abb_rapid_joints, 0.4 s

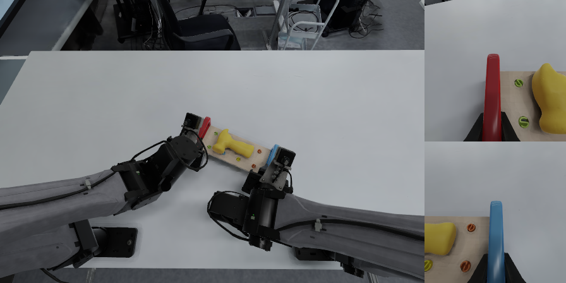R joints 73 91 45 -54 55 103, 186 -149 84, 75 -33 -57, -40 -92 1, 16. L joints -55 86 32 15 -24 -20, 273 52 78, 74 -33 -58, -41 -91 0, 16. Camera 60 2 563, 40 1 -92, 1 -100 -1
T_ROB_R: MoveAbsJ [73.4,91.5,45.3,-53.8,55.2,102.6], vmax, fine, tool0;
T_ROB_R: g_MoveTo 16.1;
T_ROB_L: MoveAbsJ [-54.6,86.5,31.6,15.1,-24.4,-19.9], vmax, fine, tool0;
T_ROB_L: g_MoveTo 16.0;

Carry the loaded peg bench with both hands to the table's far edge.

T_ROB_R: MoveAbsJ [66.6,86.2,48.1,-46.3,55.1,83.4], vmax, fine, tool0;
T_ROB_R: g_MoveTo 0.6;
T_ROB_L: MoveAbsJ [-49.6,83.8,37.4,7.7,-20.3,-16.3], vmax, fine, tool0;
T_ROB_L: g_MoveTo 0.0;
